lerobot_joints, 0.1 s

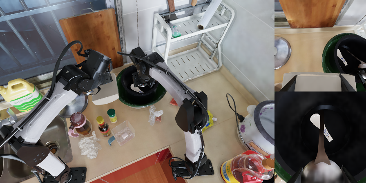R joints 31 116 117 -74 6 21, 396 -90 186, 31 7 -95, 17 -99 -2, 57. L joints -41 96 110 -67 -27 -46, 354 99 312, 70 -1 -71, 16 -97 17, 60. Camera -112 -47 875, 55 -2 -83, -5 -100 -1
{"right_j1.pos": 30.9, "right_j2.pos": 115.6, "right_j3.pos": 117.0, "right_j4.pos": -73.9, "right_j5.pos": 6.3, "right_j6.pos": 20.9, "right_grip.pos": 62, "left_j1.pos": -41.4, "left_j2.pos": 96.4, "left_j3.pos": 109.8, "left_j4.pos": -67.4, "left_j5.pos": -26.9, "left_j6.pos": -45.5, "left_grip.pos": 65}

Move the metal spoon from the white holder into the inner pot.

{"right_j1.pos": 31.0, "right_j2.pos": 118.2, "right_j3.pos": 117.4, "right_j4.pos": -74.3, "right_j5.pos": 7.6, "right_j6.pos": 24.9, "right_grip.pos": 54, "left_j1.pos": -41.5, "left_j2.pos": 96.4, "left_j3.pos": 109.8, "left_j4.pos": -67.4, "left_j5.pos": -27.0, "left_j6.pos": -45.5, "left_grip.pos": 54}
